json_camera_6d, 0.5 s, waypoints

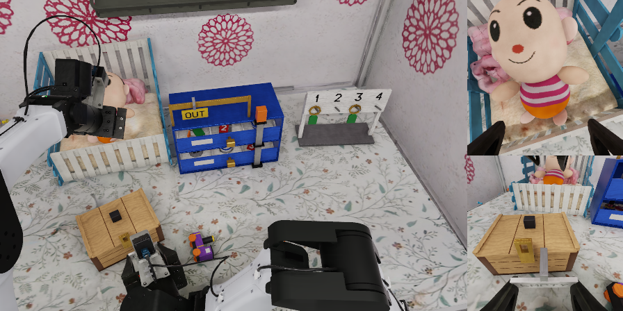R -175 195 715, -46 -47 75, 88 -34 32, 57. L -311 -80 850, -7 -3 100, 99 12 8, 91. Camera 745, 0 -66 -76
{"right": {"position": [-0.175, 0.195, 0.715], "rotation": [-0.106, -0.812, -0.574, 0.882, -0.344, 0.322], "gripper": 0.057}, "left": {"position": [-0.311, -0.080, 0.850], "rotation": [0.125, -0.992, -0.023, 0.989, 0.122, 0.078], "gripper": 0.091}}

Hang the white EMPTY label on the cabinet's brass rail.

{"right": {"position": [-0.060, 0.018, 0.737], "rotation": [-0.084, -0.870, -0.486, 0.962, -0.199, 0.190], "gripper": 0.044}, "left": {"position": [-0.311, -0.080, 0.850], "rotation": [0.125, -0.992, -0.022, 0.989, 0.122, 0.078], "gripper": 0.091}}
